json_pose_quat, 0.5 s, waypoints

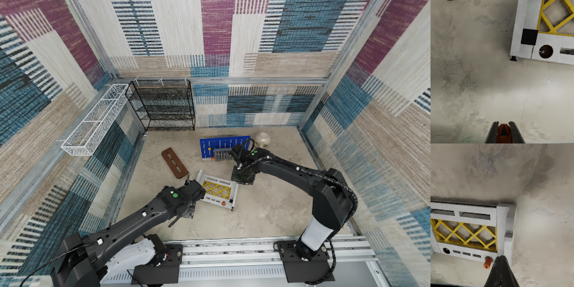R 279 -56 95, 7 19 -98, -30 -93 -20, 0. L 159 200 87, 22 9 -97, -17 -98 -13, 13. Camera -46 56 799, 63 -1 -77, -3 -100 -1
{"right": {"position": [0.279, -0.056, 0.095], "rotation": [0.099, -0.983, 0.155, -0.018], "gripper": 0.000}, "left": {"position": [0.159, 0.200, 0.087], "rotation": [0.057, -0.989, 0.090, -0.106], "gripper": 0.013}}

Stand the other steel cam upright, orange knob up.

{"right": {"position": [0.277, -0.057, 0.095], "rotation": [0.096, -0.983, 0.154, -0.014]}, "left": {"position": [0.202, 0.254, 0.117], "rotation": [0.169, -0.933, -0.096, -0.304], "gripper": 0.000}}
